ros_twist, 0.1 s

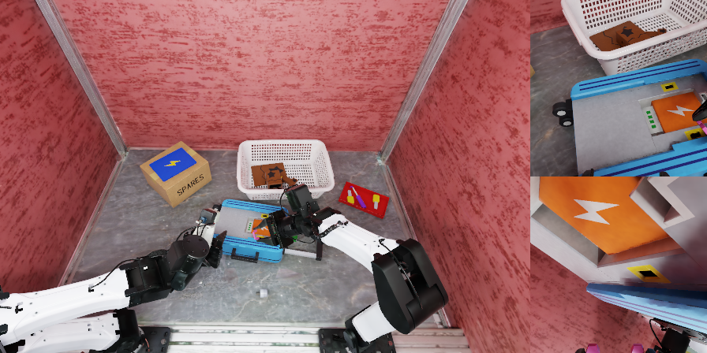R 266 -36 133, 10 77 -63, -81 -31 -51, 29. L 233 78 202, 84 -34 -43, -39 -92 -4, 32. Camera -135 -45 882, 64 -1 -77, 1 -100 1

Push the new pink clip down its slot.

right_twist: {linear: {x: 0.000, y: 0.005, z: 0.000}, angular: {x: 0.00, y: 0.00, z: 0.00}}
right_gripper: {position: 0.023}
left_twist: {linear: {x: -0.034, y: -0.134, z: -0.017}, angular: {x: -0.53, y: 0.33, z: 0.32}}
left_gripper: {position: 0.031}
